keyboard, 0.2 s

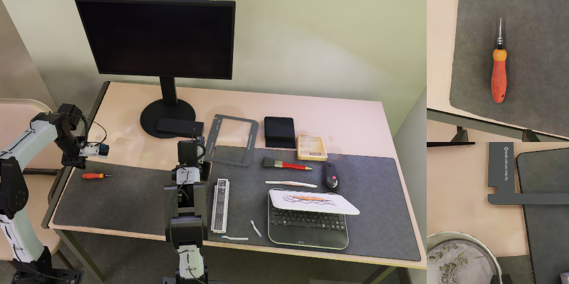R -55 1003 703, 15 76 63, 98 -1 -22, 4. L -458 958 696, 5 99 14, 5 14 -99, 41. Camera 1076, 0 77 63, 100 0 0

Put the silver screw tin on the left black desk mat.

R> a13 f3 s21 k1 x4
